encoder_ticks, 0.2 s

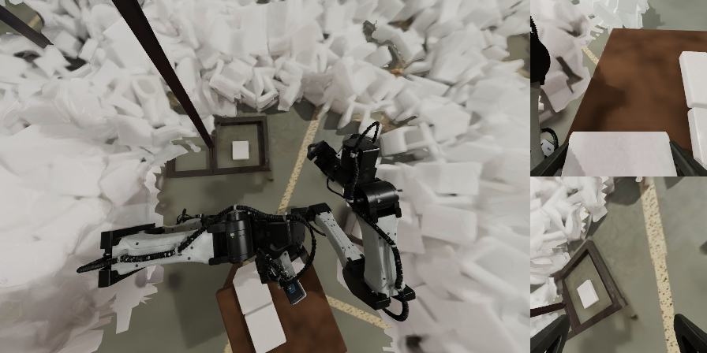R joints 7 50 65 -65 -1 50, 225 -229 274, 64 10 -76, -49 -71 -51, 93. L joints -87 81 85 -57 50 49, -112 -75 326, -75 -43 -51, -47 88 -5, 85. Camera 74 -6 772, 17 -5 -98, -8 -100 4
2133,2615,2791,1309,2040,2619,93,1060,2970,3018,1400,2619,2604,85

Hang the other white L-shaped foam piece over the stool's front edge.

2133,2615,2791,1309,2040,2619,94,1027,3014,3046,1418,2661,2638,83
